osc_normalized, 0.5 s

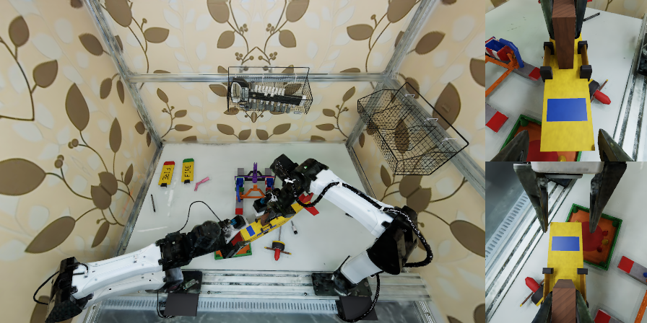R 167 -31 216, -30 54 -79, 88 47 -1, 16. L 127 51 167, 39 -75 -53, -89 -46 0, 61. Camera -124 31 871, 64 3 -77, 2 -100 -2

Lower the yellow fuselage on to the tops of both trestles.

[0.005, 0.000, -0.005, -0.001, 0.007, 0.002, 1.00, 0.003, -0.001, -0.002, -0.005, 0.003, 0.000, -0.29]
